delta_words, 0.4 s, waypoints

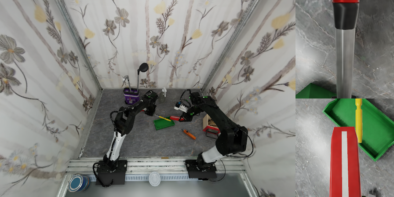R 255 723 390, -49 87 -3, 47 29 84, 27. L 51 836 502, 24 97 9, 45 -19 88, 12. Camera 897, 1 78 63, 100 -1 0

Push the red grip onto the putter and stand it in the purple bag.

R right 0 tipaway 0 close 27 L left 38 up 18 near 24 tipnear 13 ccw 5 tipleft 1 close 12
